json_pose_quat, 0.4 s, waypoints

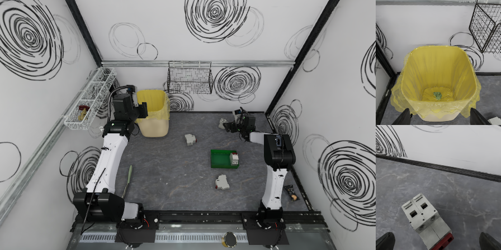R 573 -230 78, 79 40 -47, 37 -92 -15, 86. L 435 301 375, 93 -1 -37, -1 -100 0, 59. Camera -130 64 888, 65 0 -76, 0 -100 0
{"right": {"position": [0.573, -0.230, 0.078], "rotation": [0.160, -0.848, -0.127, -0.490], "gripper": 0.086}, "left": {"position": [0.435, 0.301, 0.375], "rotation": [0.003, 0.828, -0.003, 0.561], "gripper": 0.059}}

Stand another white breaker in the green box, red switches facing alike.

{"right": {"position": [0.567, -0.226, 0.084], "rotation": [0.269, -0.737, -0.302, -0.541]}, "left": {"rotation": [0.003, 0.828, -0.002, 0.561], "gripper": 0.058}}
